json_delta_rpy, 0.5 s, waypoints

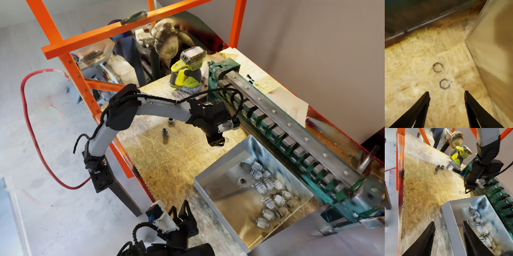R 198 -138 186, 51 78 -38, 78 -23 58, 46. L 500 50 65, 43 -16 -89, -34 -94 0, 57. Camera 137 -301 875, 30 47 -83, 85 -52 1

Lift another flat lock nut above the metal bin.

{"right": {"position": {"x": -0.1, "y": 0.0, "z": -0.1}, "rotation": {"roll": 0.1, "pitch": 0.0, "yaw": 0.0}, "grip": 0.50}, "left": {"position": {"x": 1.8, "y": 5.6, "z": -0.2}, "rotation": {"roll": -0.5, "pitch": -0.6, "yaw": 1.0}, "grip": 0.62}}
